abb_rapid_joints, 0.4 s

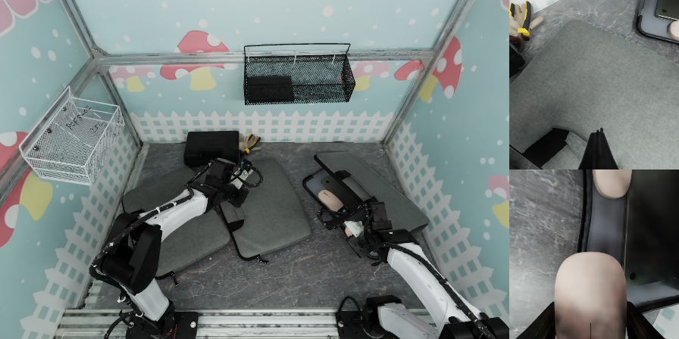R joints 6 58 34 -40 10 -33, 237 -311 79, 45 -14 -88, 51 -78 38, 58. L joints -28 97 66 -16 9 10, 395 75 120, 52 -44 -73, -64 -77 0, 0. Camera -124 36 886, 63 0 -78, 0 -100 0
T_ROB_R: MoveAbsJ [6.4,58.3,34.2,-39.8,10.4,-33.0], vmax, fine, tool0;
T_ROB_R: g_MoveTo 57.5;
T_ROB_L: MoveAbsJ [-27.9,96.9,65.5,-15.7,8.9,10.0], vmax, fine, tool0;
T_ROB_L: g_MoveTo 0.0;

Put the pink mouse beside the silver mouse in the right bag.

T_ROB_R: MoveAbsJ [6.0,58.9,32.8,-36.9,7.7,-33.7], vmax, fine, tool0;
T_ROB_R: g_MoveTo 52.2;
